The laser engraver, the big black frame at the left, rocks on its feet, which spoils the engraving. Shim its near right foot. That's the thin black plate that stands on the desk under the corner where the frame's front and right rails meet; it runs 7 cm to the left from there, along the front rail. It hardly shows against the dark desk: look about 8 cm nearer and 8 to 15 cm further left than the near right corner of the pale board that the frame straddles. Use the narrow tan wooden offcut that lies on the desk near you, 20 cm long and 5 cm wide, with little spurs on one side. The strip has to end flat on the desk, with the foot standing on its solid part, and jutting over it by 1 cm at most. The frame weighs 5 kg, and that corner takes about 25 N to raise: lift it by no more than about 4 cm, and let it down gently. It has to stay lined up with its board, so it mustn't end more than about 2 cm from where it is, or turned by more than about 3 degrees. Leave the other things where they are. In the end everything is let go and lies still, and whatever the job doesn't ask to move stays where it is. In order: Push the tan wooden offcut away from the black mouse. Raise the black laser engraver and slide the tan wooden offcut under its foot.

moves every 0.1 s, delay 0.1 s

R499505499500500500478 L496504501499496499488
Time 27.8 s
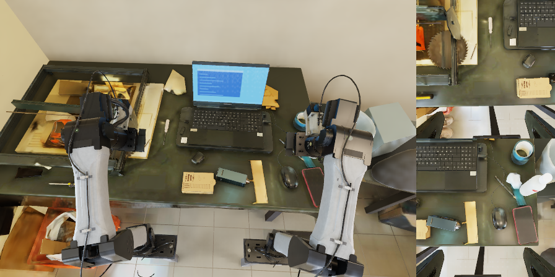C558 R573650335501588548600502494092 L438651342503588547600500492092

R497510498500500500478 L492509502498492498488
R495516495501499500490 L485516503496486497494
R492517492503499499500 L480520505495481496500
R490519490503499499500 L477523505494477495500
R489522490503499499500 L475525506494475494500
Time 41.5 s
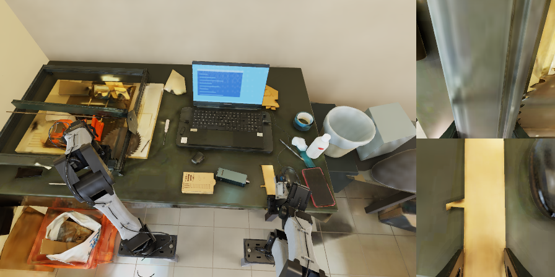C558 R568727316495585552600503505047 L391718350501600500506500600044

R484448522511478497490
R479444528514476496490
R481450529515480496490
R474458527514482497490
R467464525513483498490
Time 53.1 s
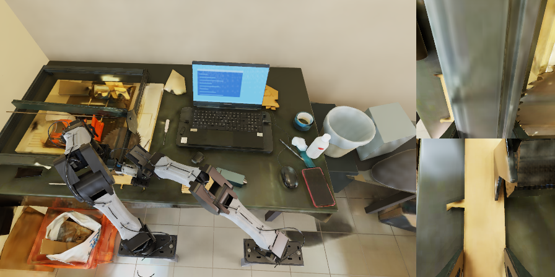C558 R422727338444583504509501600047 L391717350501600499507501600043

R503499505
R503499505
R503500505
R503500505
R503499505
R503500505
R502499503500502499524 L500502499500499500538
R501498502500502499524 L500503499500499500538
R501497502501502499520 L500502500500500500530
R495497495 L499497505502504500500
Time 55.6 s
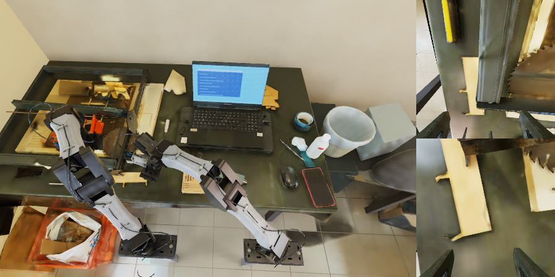C558 R436717344455589507519501598069 L390696349501600496499504600080

R481465483502493509500 L502488504504507500500
R486479488501495506500 L502494503502505500500
R493492496500497503500 L502498502501503499500
R498498501 L502500502
R499500503 L502501501
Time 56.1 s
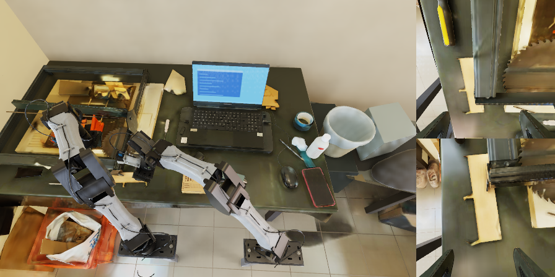C558 R431706339447585505512501599069 L390692351500600500505500600080

R501502503
R502503503
R502505501
R501505500
R501505500
R501505501
R501505500
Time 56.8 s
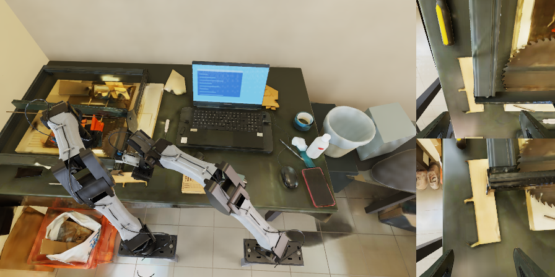C558 R430705339446584506511501599069 L390692351501600500505500600080

R501506500
R501507500
R501507500
R501506500
R501506500
R501506500
R501506500
R501504500
R501503500
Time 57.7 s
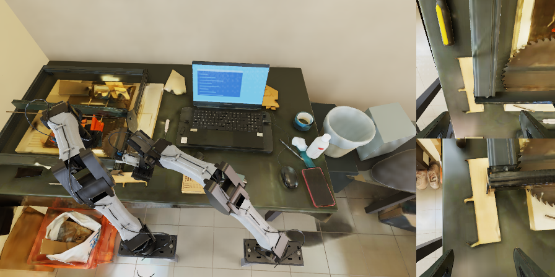C558 R430705339446584505511501599069 L390692351501600500505500600080

R501502500
hold
hold
hold
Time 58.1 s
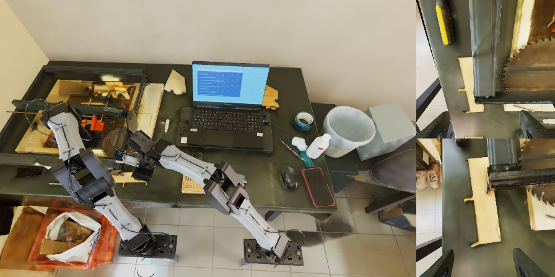C558 R430706339446584505511501599069 L390692351501600500505500600080

done
